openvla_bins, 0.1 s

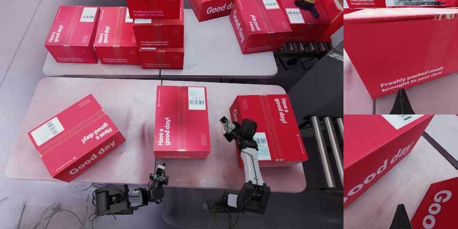R 298 65 1146, -34 -33 88, 73 -68 2, 0. L -43 284 1130, 31 -76 58, 95 29 -12, 0. Camera 1248, 1 -42 -91

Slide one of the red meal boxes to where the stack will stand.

125 132 128 127 117 124 0 128 128 128 128 128 128 0
